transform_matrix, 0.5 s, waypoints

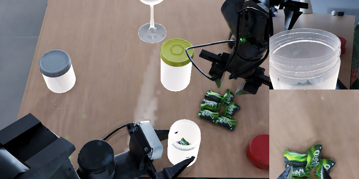R 479 -154 47, 10 8 -99, -43 -90 -12, 35. L 334 -41 43, 43 -90 -3, -90 -43 -2, 63. Camera -1 5 705, 58 6 -81, 4 -100 -5
right matrix: 0.898 -0.429 0.097 0.479 -0.437 -0.896 0.081 -0.154 0.052 -0.115 -0.992 0.047; gripper: 0.035
left matrix: 0.000 -0.904 0.427 0.334 -0.038 -0.427 -0.903 -0.041 0.999 -0.016 -0.034 0.043; gripper: 0.063

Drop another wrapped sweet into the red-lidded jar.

right matrix: 0.857 -0.514 0.041 0.481 -0.515 -0.856 0.050 -0.158 0.009 -0.063 -0.998 0.015; gripper: 0.036
left matrix: 0.013 -0.901 0.433 0.334 -0.049 -0.433 -0.900 -0.041 0.999 -0.010 -0.050 0.039; gripper: 0.023
